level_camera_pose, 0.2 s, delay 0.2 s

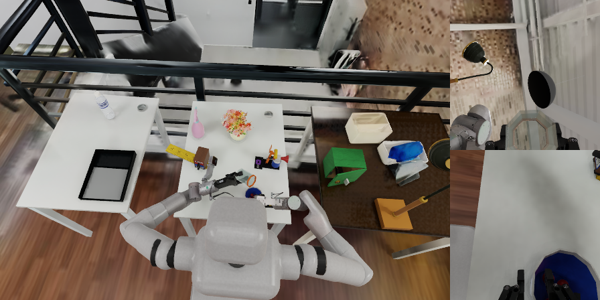R 139 1223 435, -72 66 24, 7 -28 96, 25. L 76 1010 481, 87 -49 10, -49 -87 -5, 54. Camera 1279, 0 85 52, 100 0 0
R535806359428566524507472596025 L519753370587451510451413495054

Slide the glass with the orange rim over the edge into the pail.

R535806358428566524507473596026 L519752371586451510451413494039
